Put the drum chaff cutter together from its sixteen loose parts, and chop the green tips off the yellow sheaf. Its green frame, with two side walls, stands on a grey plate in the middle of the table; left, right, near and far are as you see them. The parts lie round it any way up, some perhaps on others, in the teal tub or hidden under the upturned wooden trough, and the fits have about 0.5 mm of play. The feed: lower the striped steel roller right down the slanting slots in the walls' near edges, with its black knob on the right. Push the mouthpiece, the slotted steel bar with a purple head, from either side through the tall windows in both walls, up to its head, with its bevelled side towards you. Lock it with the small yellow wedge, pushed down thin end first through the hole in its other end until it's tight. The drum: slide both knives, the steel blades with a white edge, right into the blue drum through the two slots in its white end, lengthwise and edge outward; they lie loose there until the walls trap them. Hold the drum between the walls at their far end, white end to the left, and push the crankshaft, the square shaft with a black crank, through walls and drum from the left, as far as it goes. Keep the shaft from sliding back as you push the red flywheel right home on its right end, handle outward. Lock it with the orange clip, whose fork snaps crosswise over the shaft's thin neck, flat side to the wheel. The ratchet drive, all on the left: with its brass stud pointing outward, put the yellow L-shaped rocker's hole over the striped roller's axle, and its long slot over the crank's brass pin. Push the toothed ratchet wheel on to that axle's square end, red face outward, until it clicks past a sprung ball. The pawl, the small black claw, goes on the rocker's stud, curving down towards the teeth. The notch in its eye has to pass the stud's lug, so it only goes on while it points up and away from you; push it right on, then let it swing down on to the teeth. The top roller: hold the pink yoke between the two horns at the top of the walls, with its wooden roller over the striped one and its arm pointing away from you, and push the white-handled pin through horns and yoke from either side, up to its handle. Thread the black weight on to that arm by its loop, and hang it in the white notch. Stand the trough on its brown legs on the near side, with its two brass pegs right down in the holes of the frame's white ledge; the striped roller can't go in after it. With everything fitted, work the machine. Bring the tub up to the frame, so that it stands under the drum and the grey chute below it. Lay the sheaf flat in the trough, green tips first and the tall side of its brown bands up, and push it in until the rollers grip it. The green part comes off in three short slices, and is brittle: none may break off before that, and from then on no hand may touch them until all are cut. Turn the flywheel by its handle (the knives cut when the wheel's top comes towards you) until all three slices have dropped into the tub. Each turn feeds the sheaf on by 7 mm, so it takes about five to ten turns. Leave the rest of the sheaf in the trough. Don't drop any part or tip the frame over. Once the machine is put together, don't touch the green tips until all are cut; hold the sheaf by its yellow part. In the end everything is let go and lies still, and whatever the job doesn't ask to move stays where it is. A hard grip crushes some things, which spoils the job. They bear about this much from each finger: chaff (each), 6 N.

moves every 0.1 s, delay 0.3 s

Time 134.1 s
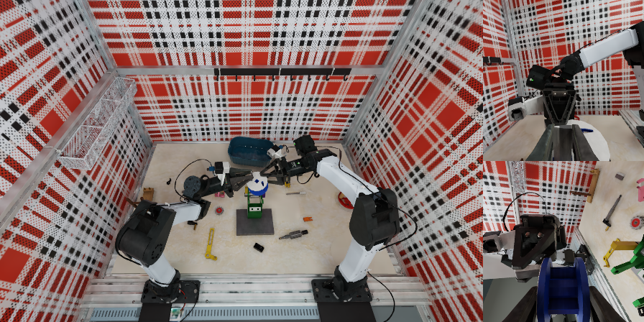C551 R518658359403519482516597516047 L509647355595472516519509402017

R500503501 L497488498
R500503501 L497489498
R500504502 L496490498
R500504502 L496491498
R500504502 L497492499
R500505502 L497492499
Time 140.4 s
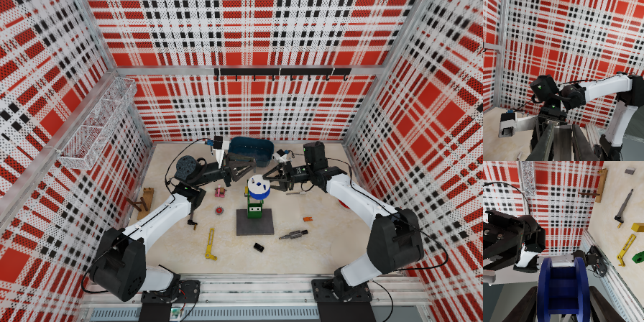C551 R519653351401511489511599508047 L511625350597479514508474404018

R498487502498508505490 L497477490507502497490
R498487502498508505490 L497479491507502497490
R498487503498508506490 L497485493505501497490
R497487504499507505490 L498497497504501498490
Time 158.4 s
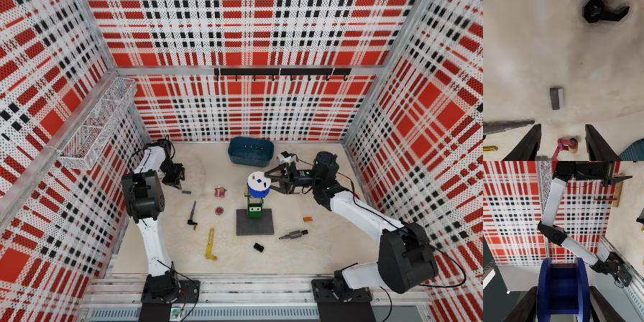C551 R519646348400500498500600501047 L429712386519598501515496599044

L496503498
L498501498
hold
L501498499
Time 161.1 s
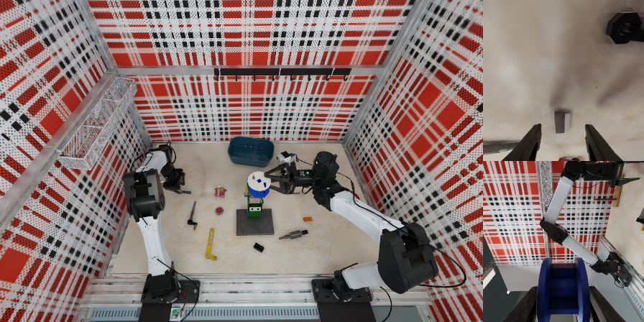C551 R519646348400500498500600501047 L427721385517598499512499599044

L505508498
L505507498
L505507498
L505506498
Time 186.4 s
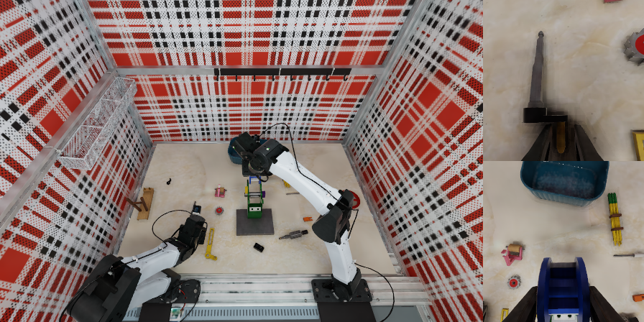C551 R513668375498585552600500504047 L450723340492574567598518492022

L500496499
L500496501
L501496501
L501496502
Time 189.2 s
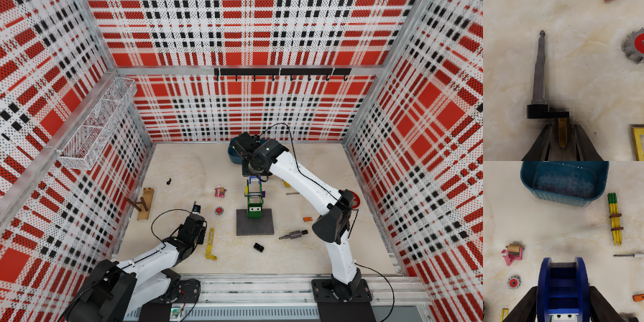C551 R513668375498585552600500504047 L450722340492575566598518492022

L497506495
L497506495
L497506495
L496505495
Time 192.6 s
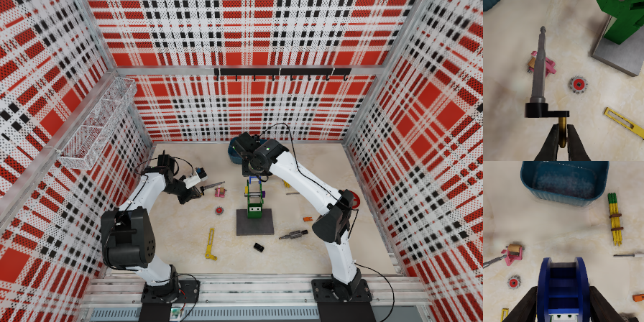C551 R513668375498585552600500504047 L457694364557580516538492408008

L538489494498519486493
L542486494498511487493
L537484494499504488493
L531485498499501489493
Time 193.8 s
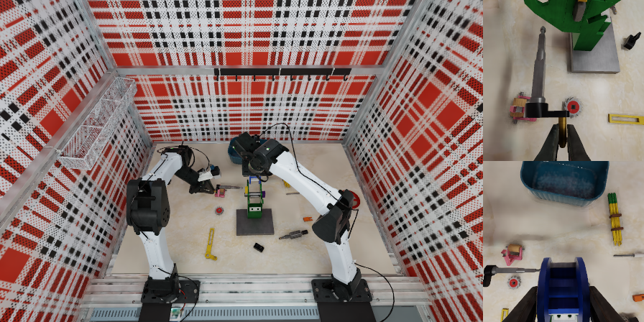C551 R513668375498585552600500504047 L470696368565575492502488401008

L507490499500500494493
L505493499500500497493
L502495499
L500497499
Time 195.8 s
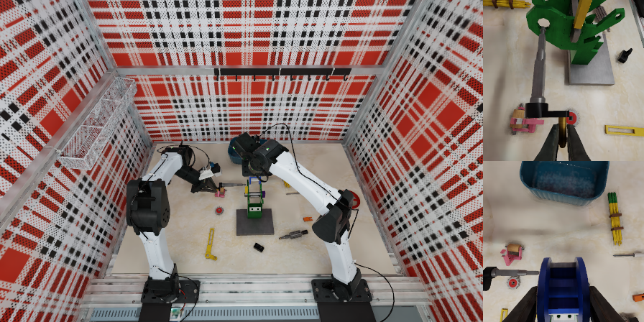C551 R513668376498585552600500503047 L473693367571570492502486401008

R500508502
R499504502
R498502501
R498502501
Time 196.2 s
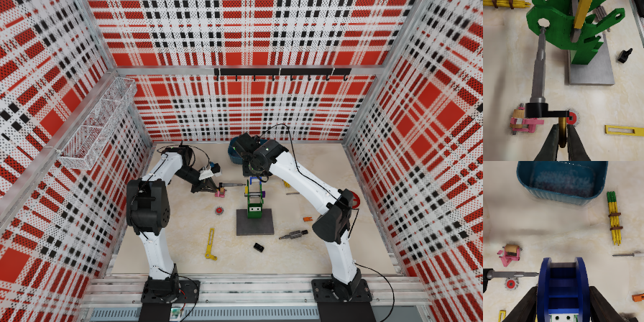C551 R513670376499586551600499503047 L473693367571570492502486401008

R499502501
R499502501
R499502500
R499502500
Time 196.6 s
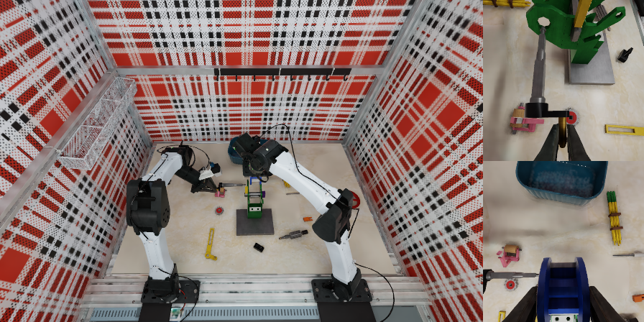C551 R513670376499586552600500503047 L473693367571570492502486401008

R499502500
R500502500
hold
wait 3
R499503499
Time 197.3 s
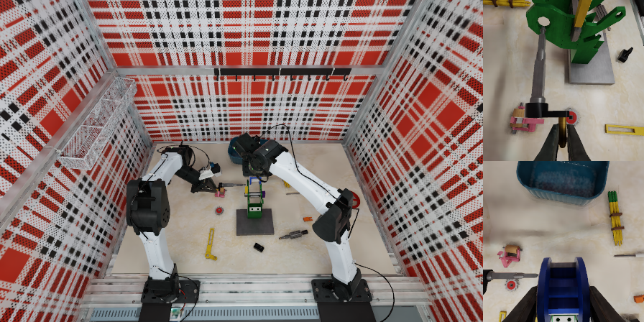C551 R513670376498586551600500503047 L473693367571570492502486401008

R499506499
R499509498
R499507498
R499501498
R500494498
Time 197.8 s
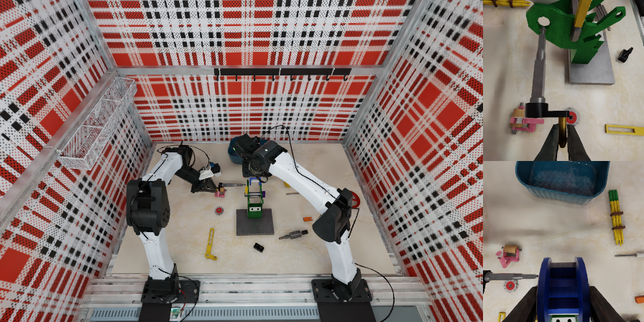C551 R513673376499586550600500502047 L473693367571570492502486401008

R500491498
R500489498
R500488498
R500488498
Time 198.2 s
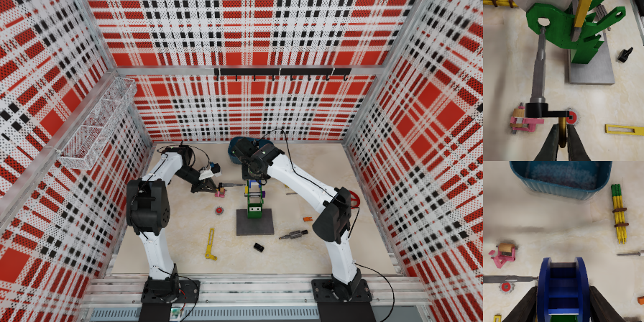C551 R513677376500587549600499502047 L473693367571570492502486401008

R501488498
R501489499
R501493500
R501498501
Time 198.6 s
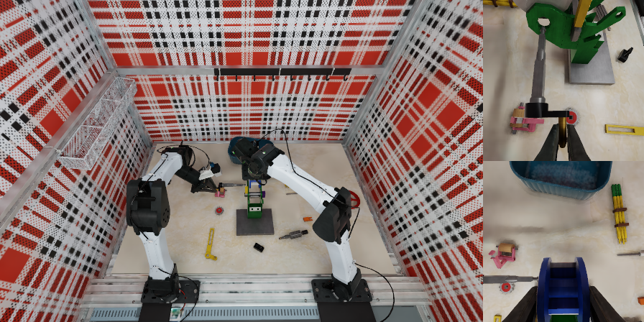C551 R513675376499587550600500502047 L473693367571570492502486401008

R500502501
R500502501
hold
R501502501
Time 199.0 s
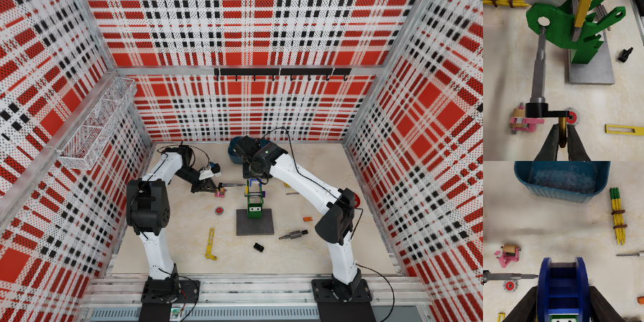C551 R513673376498586552600501502047 L473693367571570492502486401008

R500502501
R500502501
R501502501
R501502501
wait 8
R500504500
R499505499
R499508499
R499511499499499499490
R499510498
R500509497
R500509497
R500508497
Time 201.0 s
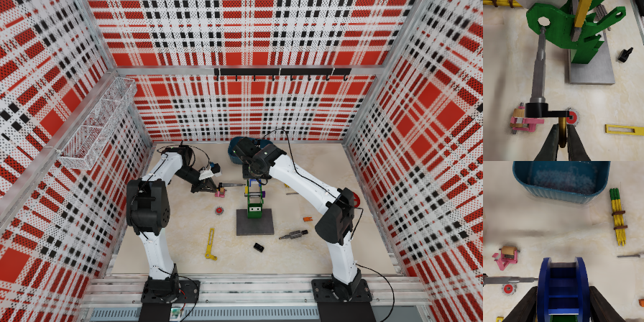C551 R513675377499586552600500502047 L473693367571570492502486401008

R500505497
R500504497
R501503496
R501503496
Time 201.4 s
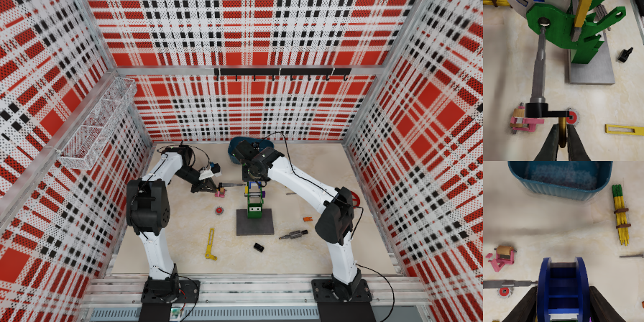C551 R513680377500586551600499502047 L473693367571570492502486401008

R501501496
R501499496
R501498496
R501498496
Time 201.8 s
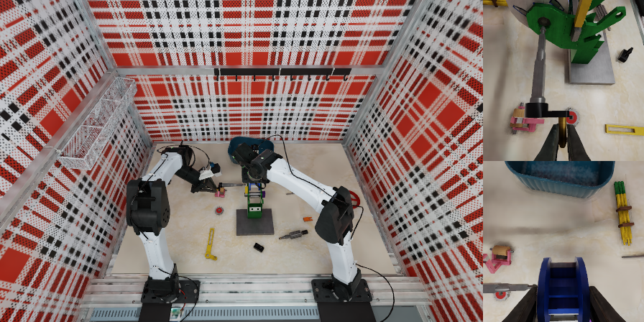C551 R513683377500586551600499502047 L473693367571570492502486401008

R501497496
R501497496
R501497495
R501497495
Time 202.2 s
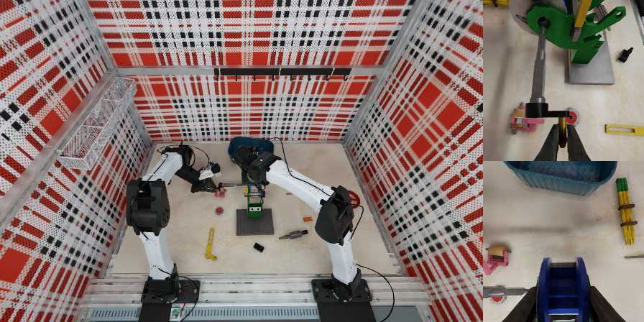C551 R513686377501586551600498501047 L473693367571570492502486401008

R501499495
R501501495
R500500495
R500500495
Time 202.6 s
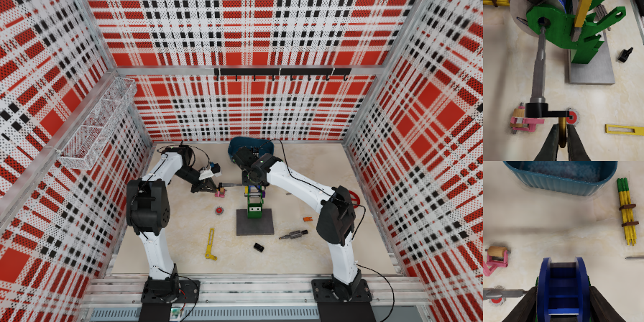C551 R513686377500585552600499501047 L473693367571570492502486401008

R501500494
R500500494
R500500494
R500500494
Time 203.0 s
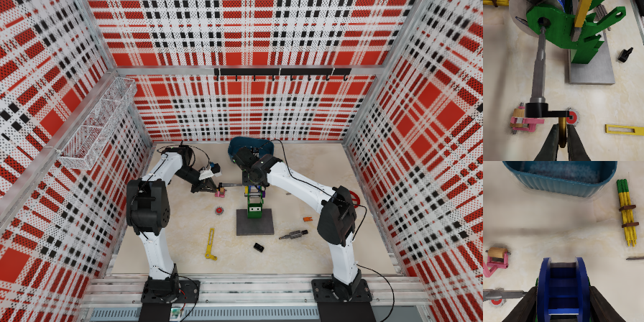C551 R513686377500585552600500501047 L473693367571570492502486401008

R501500495
R501500495
R500500495
R500500496
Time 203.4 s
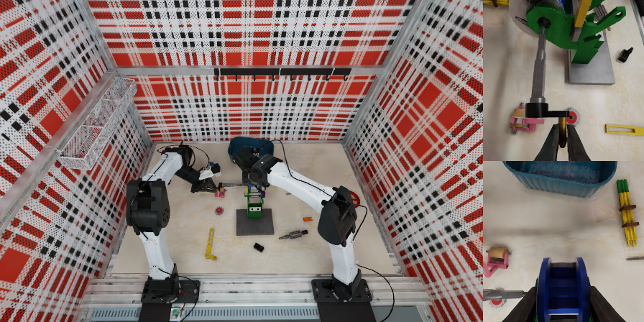C551 R513686377499585553600500501047 L473693367571570492502486401008

R500500497
hold
hold
hold
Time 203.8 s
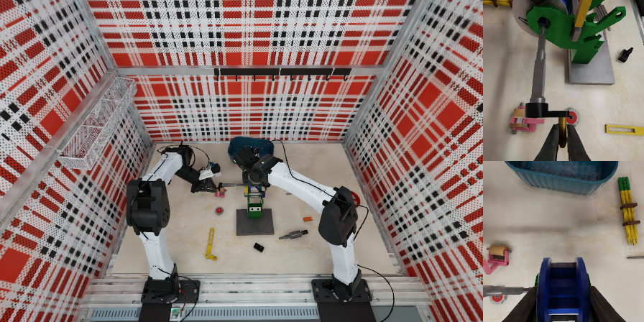C551 R513686376499586551600500502047 L473693367571570492502486401008

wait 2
L502500500501500500493
L505501499502499500493
L507501499
L509502497503499501493
L506504496
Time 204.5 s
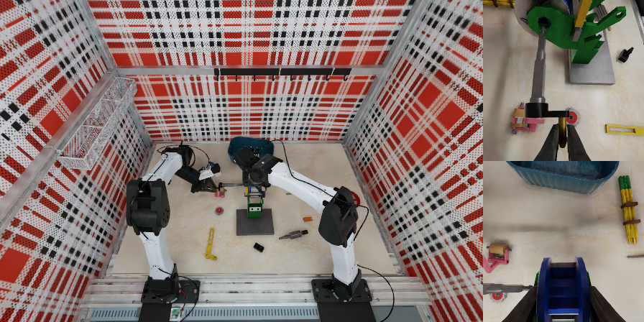C551 R513686376498586551600500502047 L473693368571570493503488401008

L503505496
L501506498
L500506498
L500506497
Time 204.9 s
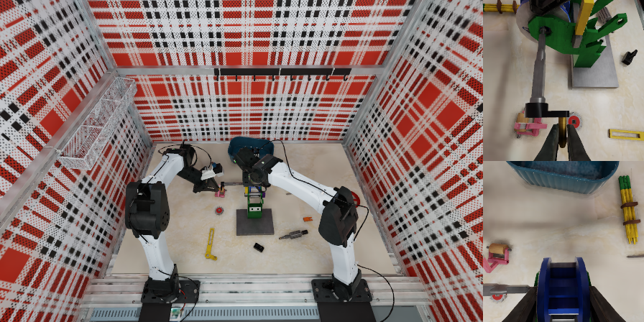C551 R513686376498586551600500502047 L475692368571571496503491400008

L500506497
L500505497
L500502498
hold
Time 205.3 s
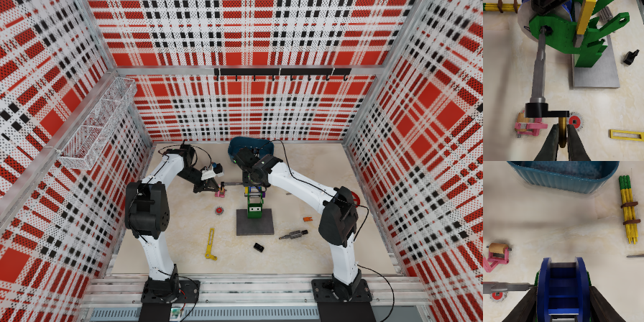C551 R513686376499586551600500502047 L475693368571571496504491400008

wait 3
L501500499
L503500498499500500493
L506500498
L508500499
L507500500
L506500502
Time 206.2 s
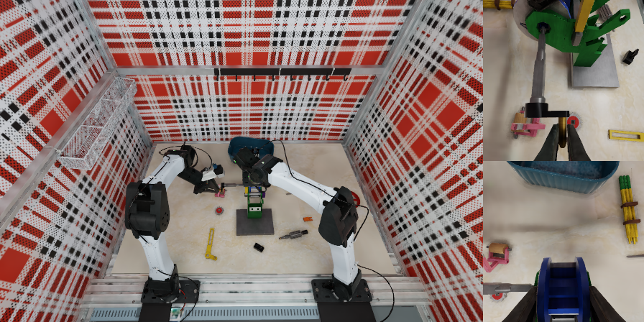C551 R513686376499586551600500502047 L476693367570571495503490401008

L507500502
L507500501
L508500502
L508500502
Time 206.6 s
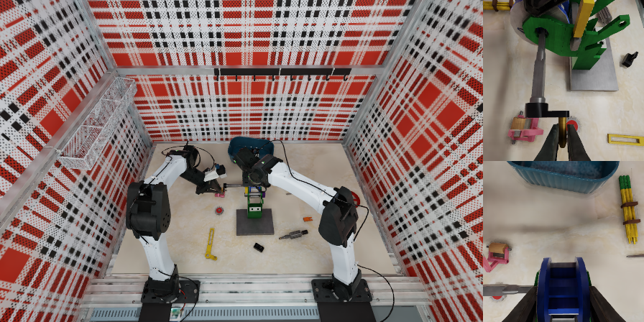C551 R513686376499586551600500502047 L478693367570571495503490401008

L507500502
L507500502
L508500502
L507500502
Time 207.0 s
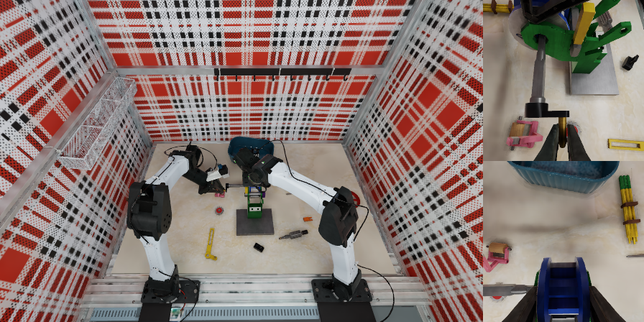C551 R513686376499586551600500503047 L481693367570571495503489401008

L507500502
L508500502
L507500502
L506500502
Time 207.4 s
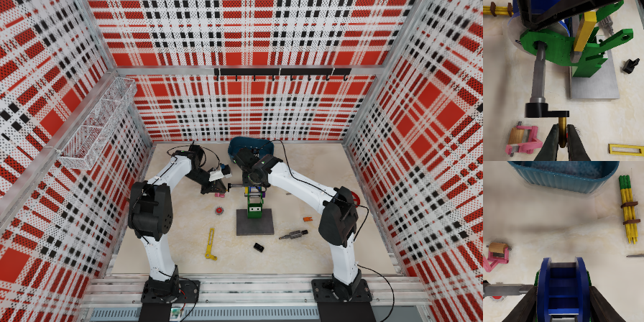C551 R513686376499586551600500503047 L484693367570571495503489401008

L505500502
L504500502
L502500502
L501500502
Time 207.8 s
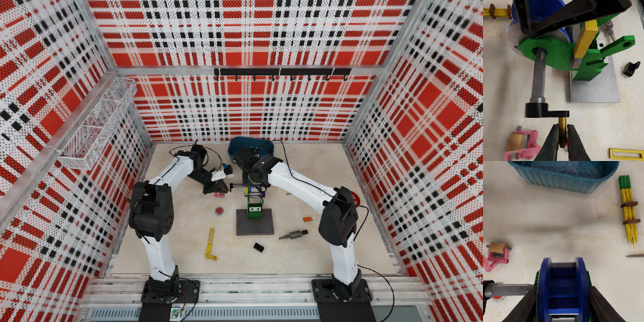C551 R513686376499586551600500503047 L485693367570571495503489401008

hold
hold
hold
hold
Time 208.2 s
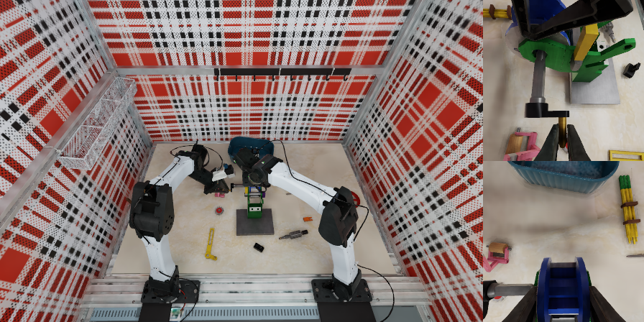C551 R513686376499586551600500503047 L486693367570571495504489401008

L501500501500500499493
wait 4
L503500500
L506500500
L508500500
L509500500500500499493
L506500501
L504500500
L502500500
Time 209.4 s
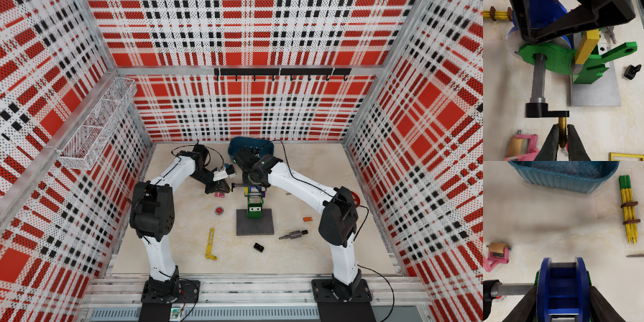C551 R513686376499586551600500503047 L487693367570571495504490401008

hold
hold
hold
R500500501500500500520
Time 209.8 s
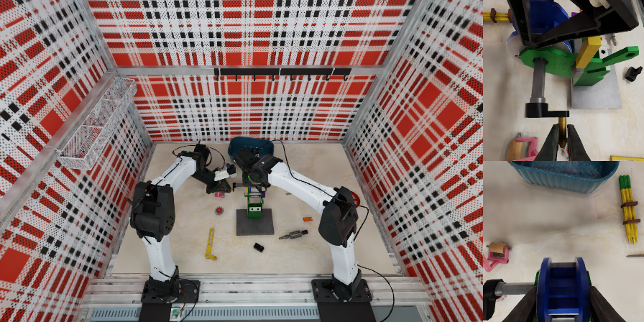C551 R513686376499586551600500503047 L488693367570571495504490401008

R500500501500500500520
R499500500500500500515
R499502499
R499503499
R500503500
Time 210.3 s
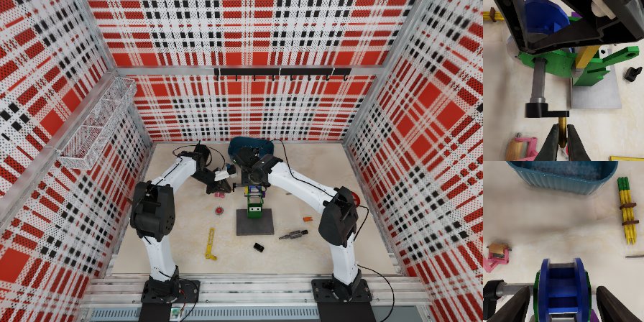C551 R513685376499586551600500503065 L488693367570571495504489401008

R499503499
R499503499
R499503499
R500503500
R499503499
R499503499
R499503499
R500503500
R500503499
R499503499
R499503499
R500503499
R500502500
R500502500
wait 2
R500494496499500500500
R500486492498501499500
R503473485
R505460479
R534468481500502500500
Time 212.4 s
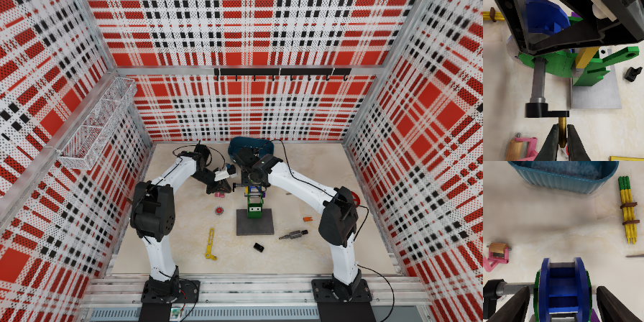C551 R514685375499587550600499503065 L488693367570571495504489401008

R565476487501503500500
R588481492502503501500
R594479503505503503500
R586482508507501504500
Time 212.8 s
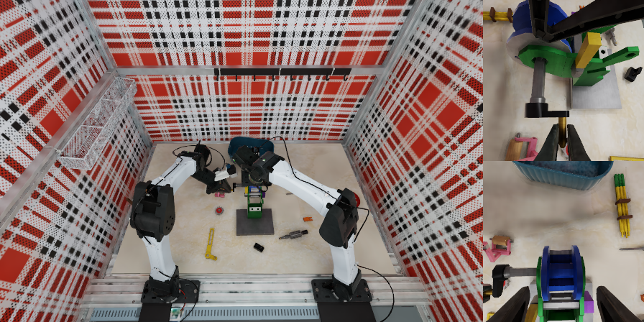C551 R519682369502588547600497502065 L488693367570571495504489401008

R579488507507498503500
R576491506506497503500
R577491506506496502500
R577489506507496502500
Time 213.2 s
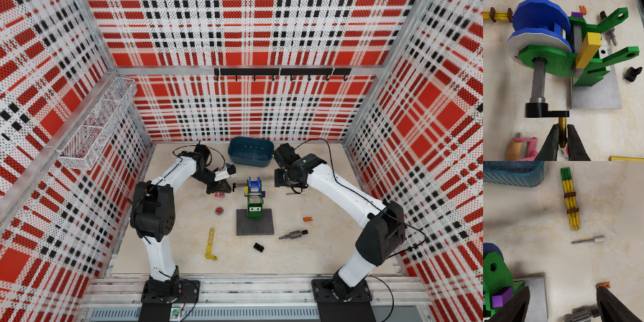C551 R553680369505588547600498493065 L488693367570571495504489401008

R576489506507495501500
R561489505506493501500
R546489505506492501500
R521490504506491501500
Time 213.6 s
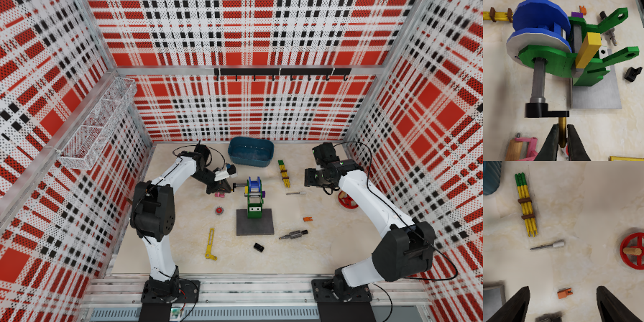C551 R582681370507587548599500487065 L488693367570571495504489401008

R504490503505492501500
R495489502505493500500
R495487502505495500500
R496488502505497500500
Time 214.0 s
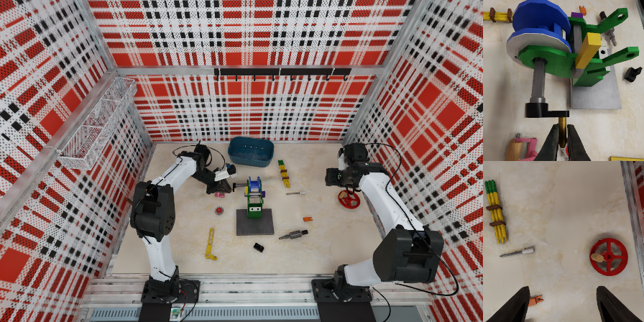C551 R596681371505587549599500489065 L488693367570571495504489401008

R497488501505498501500
R498489501504498500500
R498493501
R499497501
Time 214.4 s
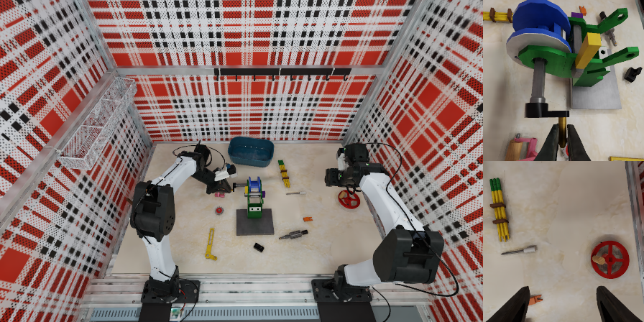C551 R595680371504586551600500492065 L488693367570571495504489401008

hold
hold
L502500500
L503500500
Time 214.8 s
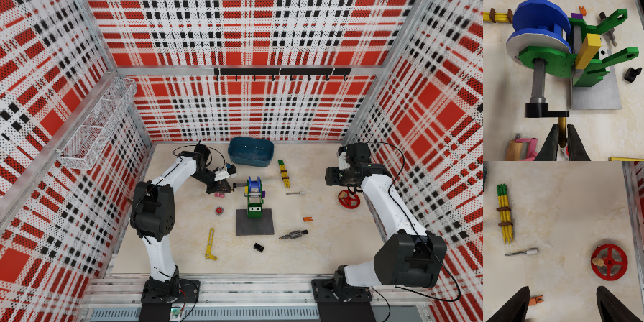C551 R594678371503585553600500494065 L489693367571571495504489401008

L506500500
L508501500
L507501501
L507501501
L506501501
L505501501
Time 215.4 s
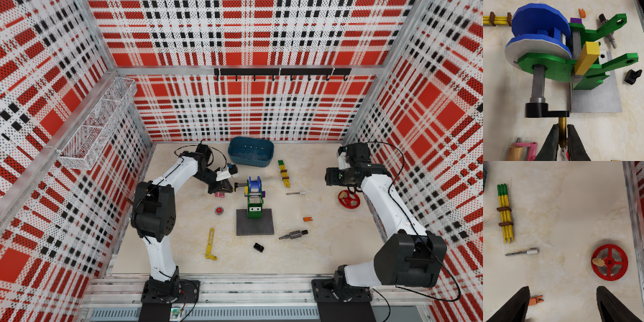C551 R594678371503585553600500494065 L491693367571570495503490401008

L506501501
L507501501
L507501501
R500502499 L507501501
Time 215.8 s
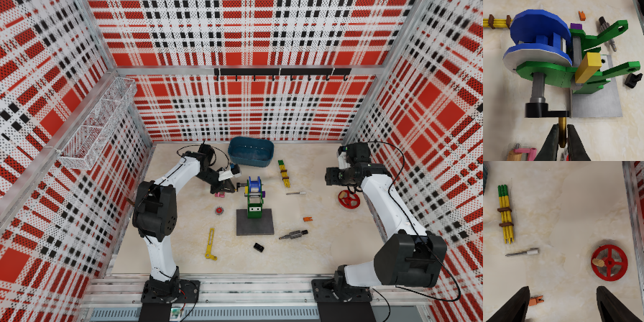C551 R594678371503584553600500494065 L493693367571570495503489401008

L507501501
L506501501
L507501502
L508501502
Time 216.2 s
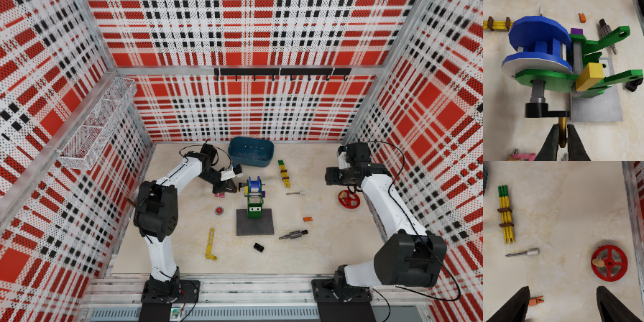C551 R594678372503585553600500494065 L495693367571570495503489401008

L507501502
L507501501
L507501501
L506501502
